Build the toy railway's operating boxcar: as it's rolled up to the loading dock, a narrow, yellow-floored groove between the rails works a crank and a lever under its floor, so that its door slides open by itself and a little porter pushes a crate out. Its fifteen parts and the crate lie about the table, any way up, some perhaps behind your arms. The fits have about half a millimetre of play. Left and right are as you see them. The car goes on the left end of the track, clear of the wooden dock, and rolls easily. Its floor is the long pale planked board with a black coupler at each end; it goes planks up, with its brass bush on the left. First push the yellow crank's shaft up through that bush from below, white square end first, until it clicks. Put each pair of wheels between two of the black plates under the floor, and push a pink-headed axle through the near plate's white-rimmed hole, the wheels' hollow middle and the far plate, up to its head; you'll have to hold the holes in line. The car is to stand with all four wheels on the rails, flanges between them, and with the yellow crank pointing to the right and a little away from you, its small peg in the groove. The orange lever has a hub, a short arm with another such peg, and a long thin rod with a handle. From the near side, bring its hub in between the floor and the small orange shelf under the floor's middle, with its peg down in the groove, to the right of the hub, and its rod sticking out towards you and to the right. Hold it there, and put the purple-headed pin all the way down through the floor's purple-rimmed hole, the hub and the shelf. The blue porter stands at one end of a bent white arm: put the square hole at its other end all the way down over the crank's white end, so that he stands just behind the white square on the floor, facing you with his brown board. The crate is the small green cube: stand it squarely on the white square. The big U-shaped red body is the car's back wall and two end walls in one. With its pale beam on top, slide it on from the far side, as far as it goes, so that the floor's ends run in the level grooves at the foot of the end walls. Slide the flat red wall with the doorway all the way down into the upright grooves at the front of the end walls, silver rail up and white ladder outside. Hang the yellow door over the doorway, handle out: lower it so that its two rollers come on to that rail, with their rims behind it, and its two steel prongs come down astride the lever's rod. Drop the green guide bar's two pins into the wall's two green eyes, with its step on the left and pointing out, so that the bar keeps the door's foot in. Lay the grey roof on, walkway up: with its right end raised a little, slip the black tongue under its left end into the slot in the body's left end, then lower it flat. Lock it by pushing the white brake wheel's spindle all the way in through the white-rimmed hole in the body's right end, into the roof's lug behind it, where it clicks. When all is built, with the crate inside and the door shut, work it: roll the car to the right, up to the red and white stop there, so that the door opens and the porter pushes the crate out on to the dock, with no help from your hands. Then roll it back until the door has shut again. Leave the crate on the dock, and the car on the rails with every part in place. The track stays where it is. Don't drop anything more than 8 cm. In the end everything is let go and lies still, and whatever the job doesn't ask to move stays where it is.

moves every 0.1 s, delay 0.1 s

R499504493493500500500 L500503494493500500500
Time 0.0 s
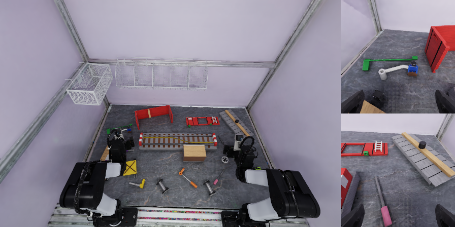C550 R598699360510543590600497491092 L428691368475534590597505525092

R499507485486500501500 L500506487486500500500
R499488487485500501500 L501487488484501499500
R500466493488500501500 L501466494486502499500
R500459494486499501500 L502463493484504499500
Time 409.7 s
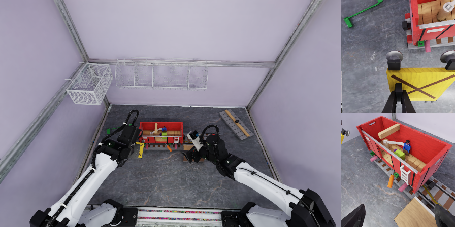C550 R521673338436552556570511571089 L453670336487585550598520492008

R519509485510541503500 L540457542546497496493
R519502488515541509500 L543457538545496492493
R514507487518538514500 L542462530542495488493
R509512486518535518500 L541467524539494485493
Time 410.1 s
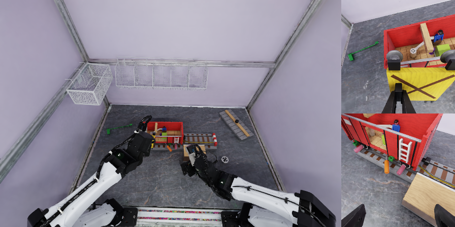C550 R521682328458552575588503548089 L468662344494562578598520492008

R507526490514527514500 L535477518535493483493
R508531495510520510500 L532483514531493481493
R508520501507514508500 L525496510527492481493
R507510504506510506500 L522505507523493482493
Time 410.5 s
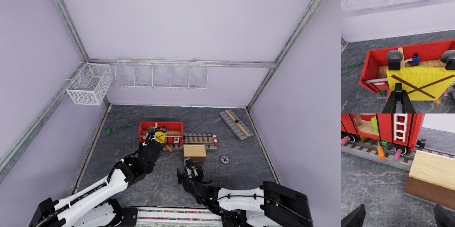C550 R521696323472544586595499531089 L481661346502540592599510494008

R505498503505507506500 L513516503518493485493
R504494501504505506500 L507522501515494487493
R504494500503503504500 L499524501512494490493
R505495500503503503500 L495525501509495492493
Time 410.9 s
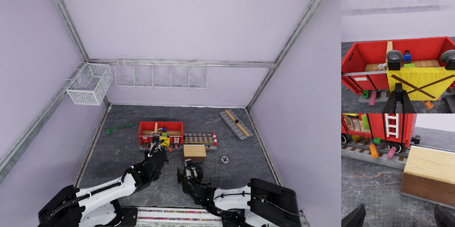C550 R522698324476541588596501526089 L486671345503531595600504495008

R505496500503503502500 L495515506508495493493
R506497499502503502500 L495507510507496493493
R505497499502502502500 L496499516507496494493
R503498500 L494498519506497495493
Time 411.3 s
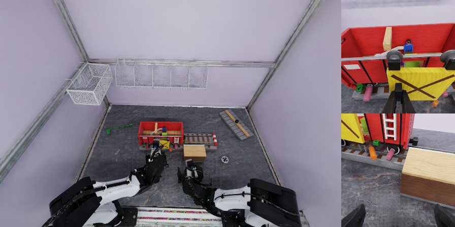C550 R523698324477539589597502525089 L486679346502530595600502497008

R501497500 L495499518504498497493
R499497500 L497498516504498498493
L500495511504499498493
L502492509505499497493
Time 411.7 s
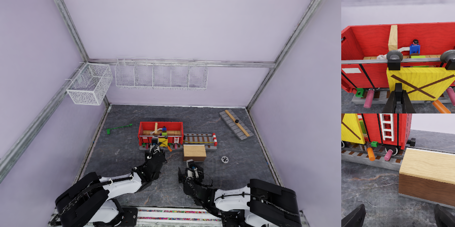C550 R523697324477538590597502524089 L483682350500530595600503499008

L502490507505499496493
L501490506505499496493
L501490506505499496493
L500490506505498496493
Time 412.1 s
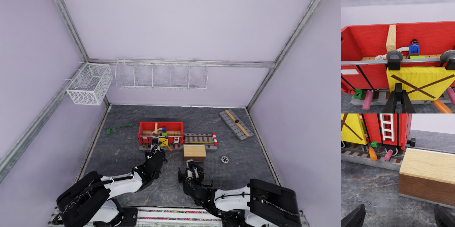C550 R523697324477537590597502524090 L484682350501530595600503498008

L500491505505499497493
L501493504504499497493
L500494502503499498493
L500497501
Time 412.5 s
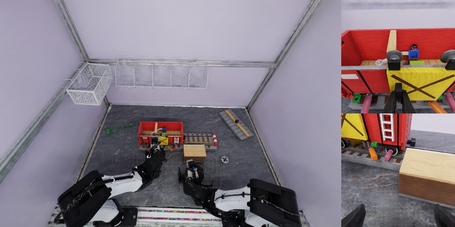C550 R523697324477537590597502524090 L484680352501527596600501499008

hold
hold
hold
L498501500
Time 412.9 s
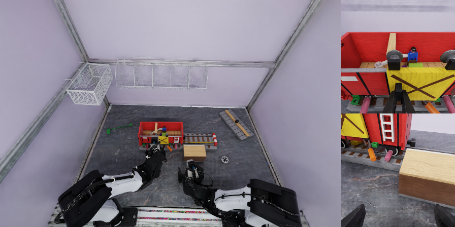C550 R523697324477537590597503524090 L484679352501526597600499499008

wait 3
L500501501
L500501503500500500493
L500502505
L499502505500500501493
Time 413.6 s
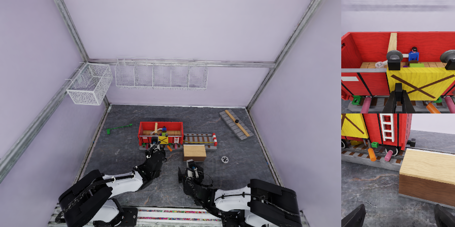C550 R523697324477537590597503524090 L484680352500526596600500500008

L501500503
L503498502
L503497501
L503497501
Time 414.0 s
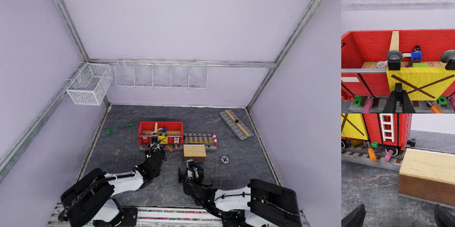C550 R523697324477537590597503524090 L483681353499527596600502501008

L503498501
L503498501
L502499501
hold
hold
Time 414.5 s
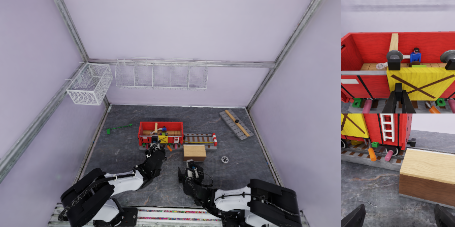C550 R523697324477537590597503524090 L484680353499526597600501501008

hold
hold
hold
hold
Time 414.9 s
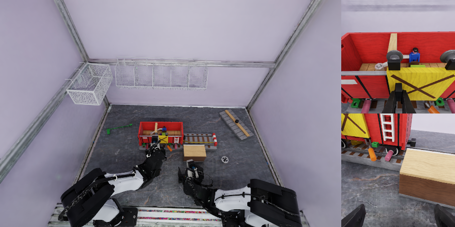C550 R523697324477537590597503524090 L484680354500526597600501500008

hold
L500501500501500500493
L500502500501499499493
L500504500
L499506499
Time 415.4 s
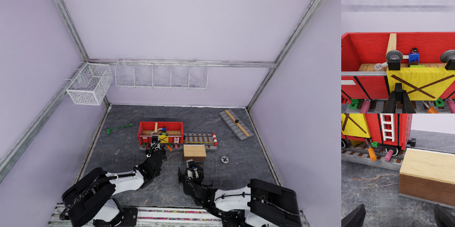C550 R523697324477538590597503524090 L484680354500526597600500500008

L498508498
L498510497499500501493
L497509496
L497508496
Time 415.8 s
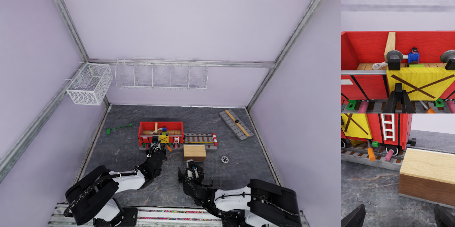C550 R523697324477538590597503524090 L485681354500525597600499500008

L496508496
L497508496
L497508495
L497508496
L497507496
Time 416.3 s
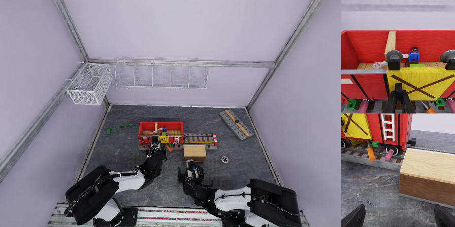C550 R523697324477538590597503524090 L485682354500525597600500500008

L498505497
L498504498
L499504498
L499504498
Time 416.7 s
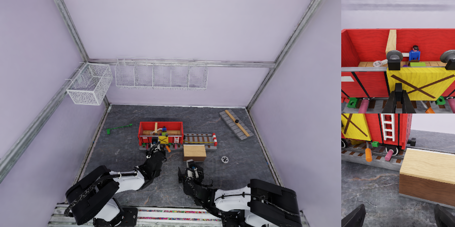C550 R523697324477538590597503524090 L484682354500525597600500500008

L499504498
L499504498
L499504498
L499503499
L499503499
L499502500
hold
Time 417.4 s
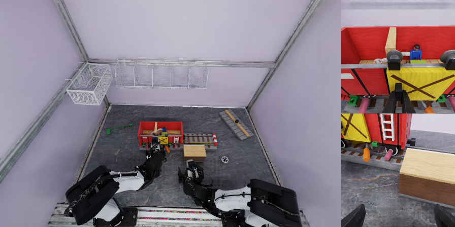C550 R523697324477538590597503524090 L484683353500526597600501500008

hold
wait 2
L499499502501499499493
L498499503
L498501503
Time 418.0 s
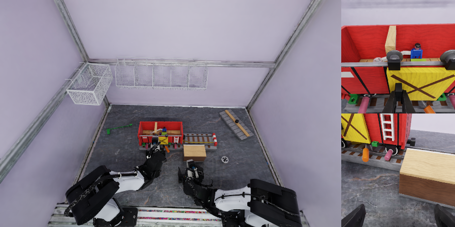C550 R523697324477538590597503524090 L484683353500526596600501500008

L498504502
L498504502
L498504501
L498503501
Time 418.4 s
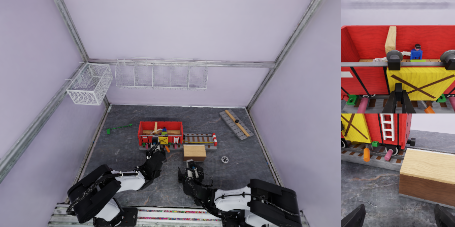C550 R523697324477538590597503524090 L484683354500525597600500500008

L498503501
L497503501
L497503501
L498503501
L499503500
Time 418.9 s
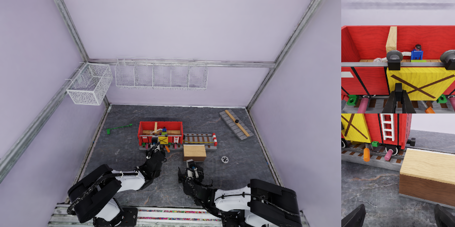C550 R523697324477538590597503524090 L484683354500525597600500500008

L500503500
L500503499
L500503499
L500503499
L500503499
L500503499
L500503499
L500503499
L500503499
L500503500
L500503499
L500503499
L500503499
L499503499
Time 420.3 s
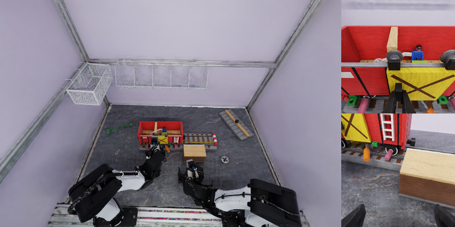C550 R523697324477538590597503524090 L484684354500524597600499501008

L499502499
L499502499
L499502499
L499502500
L499502500499500501514
L499502500499500501510
L499501500499500501508
L503486504505500496500
L506477507508500493500
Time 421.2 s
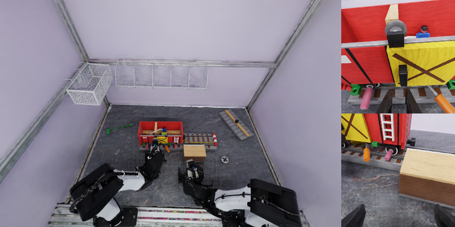C550 R523697324477537590597503524090 L482690352498532595600507500018

L506477507508500493500
L506478507507499493500
L505481506506499494500
L504484505505500495500
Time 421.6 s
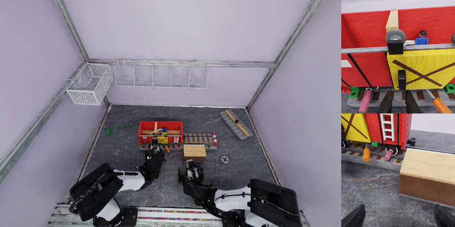C550 R523697324477537590597503524090 L483688353499529596600504500018

L502491502503500497500
L500497500
hold
hold
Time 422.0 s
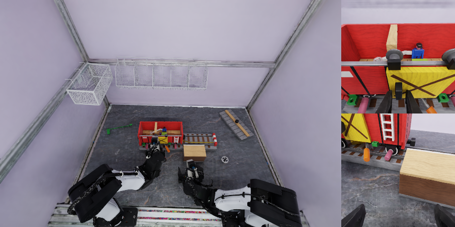C550 R523697324477537590597503524090 L483684354500526597600500500018

hold
hold
hold
hold
L500502500
L500502500
L500502500
L500502500
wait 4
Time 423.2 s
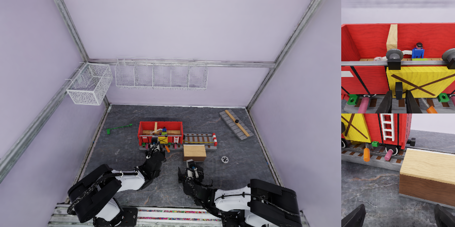C550 R523697324477537590597503524090 L483684354500526597600500500018

hold
L500501500500500500482
L500500500500500500482
L500501500500500500493
L500501500500500500493
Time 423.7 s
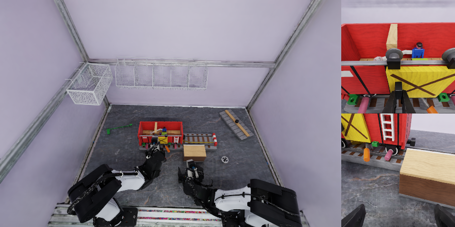C550 R523697324477537590597503524090 L483684354500526597600501500007

L500500500500500500493
L499497499499500501493
L499493499
L499488499
L500485501501500499493
L500487501
L500492501
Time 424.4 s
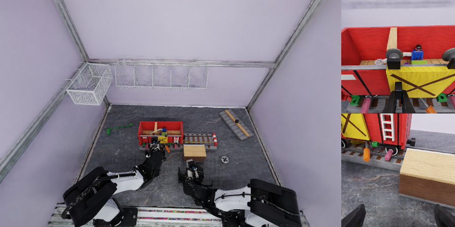C550 R523697324477537590597503524090 L483682354500527596600501499007

L500494501
L501493501
L501493501
L501493501
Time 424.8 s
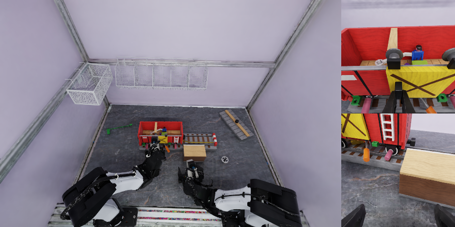C550 R523697324477537590597503524090 L483682354500527596600502500007

L500493501
L500494501
L500496501
hold
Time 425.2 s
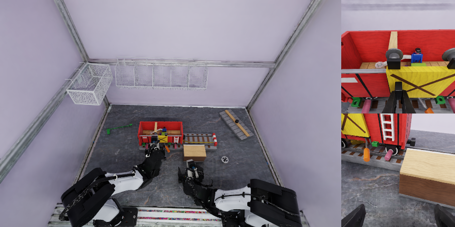C550 R523697324477537590597503524090 L483681354500526597600501500007

hold
hold
L497507498495500502493
L495513496490501505493
L494509497490501503493
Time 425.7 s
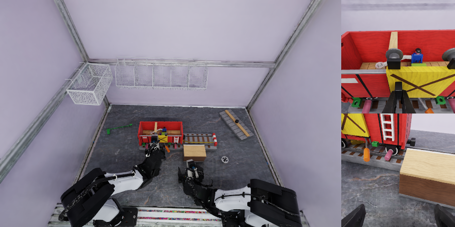C550 R523697324477537590597503524090 L483681354500527596600502500007

L495504498491500500493
L497501498494500498493
L499500498496500497493
L500504498497501498493
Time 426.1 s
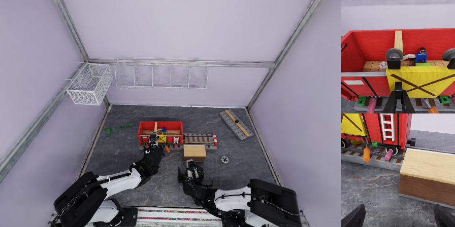C550 R523697324477537590597503524090 L481680354499533594600502500007

L500505498
L501504499
L501503499
L501503499
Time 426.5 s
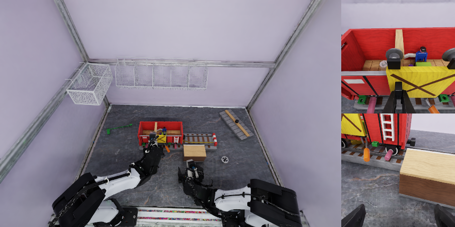C550 R523697324477537590597503524090 L481680354500534594600501500008

L501502499
L501502499
hold
hold
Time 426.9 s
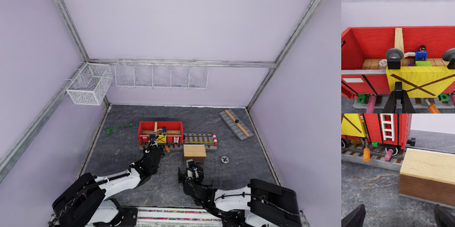C550 R523697324477537590597503524090 L481681354500535594600500500008

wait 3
L501501500
L501503500
L501505500
L501507500
L501509499
L501509499
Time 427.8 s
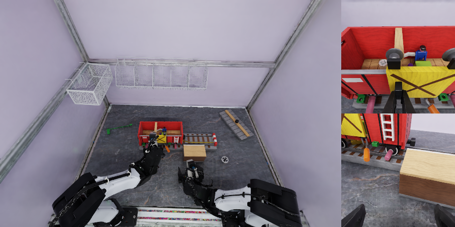C550 R523697324477537590597503524090 L481681354500535594600500500008

L500509499
L499509498
L499509498
L499509498
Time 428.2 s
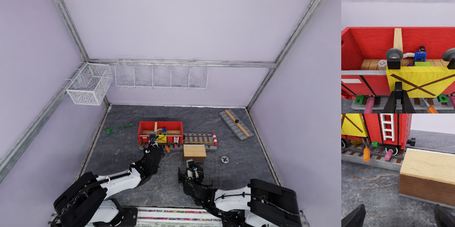C550 R523697324477537590597503524090 L482681354500534594600499500008

L498509498
L498508498
L499505498
hold
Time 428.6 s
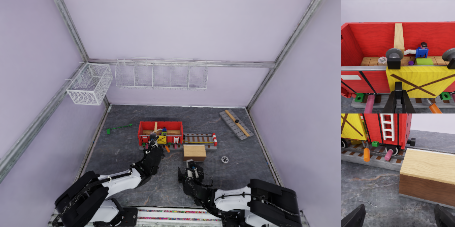C550 R523697324477537590597503524090 L481683354500535594600500500008

hold
hold
hold
hold
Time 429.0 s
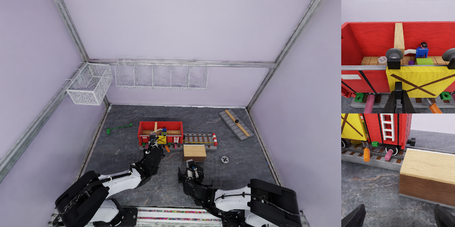C550 R523697324477537590597503524090 L481683354500535594600500500008

hold
L500501500
L501501501501500499493
L501503501
L501504501
L501504500501500500493
L501504500
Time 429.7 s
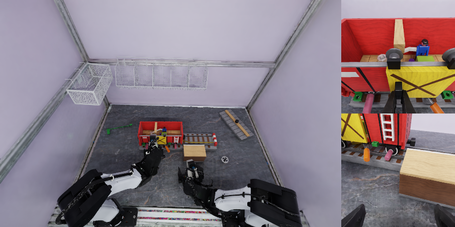C550 R523697324477537590597503524090 L481685354500535594600500500008

L501503499
L500503499
L500502499
L500502499
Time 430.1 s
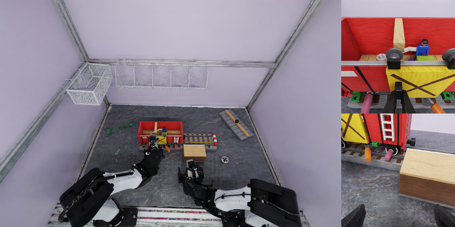C550 R523697324477537590597503524090 L482685354501534594600499500008

L500502499
L500502498
L500502498
L500502499
L500501499
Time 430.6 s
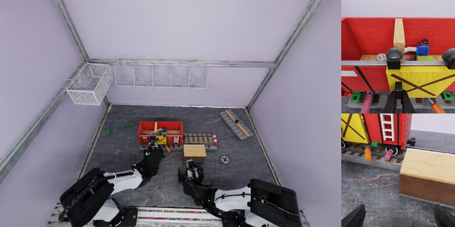C550 R523697324477537590597503524090 L481685354500533594600499500008

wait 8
L500501499499500501514
L500501499499500502510
L500501500499500501507
L499498502
